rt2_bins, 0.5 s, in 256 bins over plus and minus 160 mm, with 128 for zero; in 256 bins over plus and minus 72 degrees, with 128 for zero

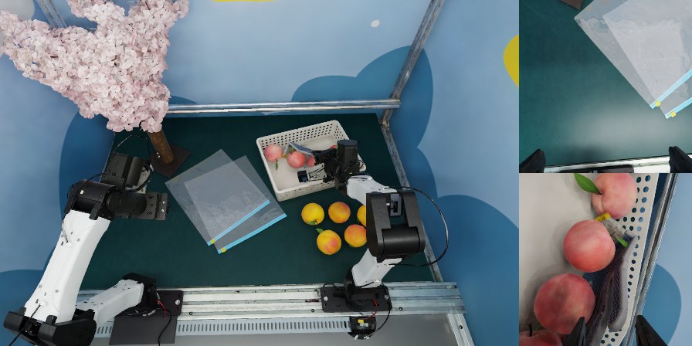R 437 -231 120, 76 35 -55, 50 24 83, 35. L 197 266 242, 41 -4 -91, -9 -100 0, 91. Camera -194 -35 966, 56 0 -83, -2 -100 -2

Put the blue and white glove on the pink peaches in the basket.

0 112 121 138 128 129 128 155 128 128 128 128 128 128 0
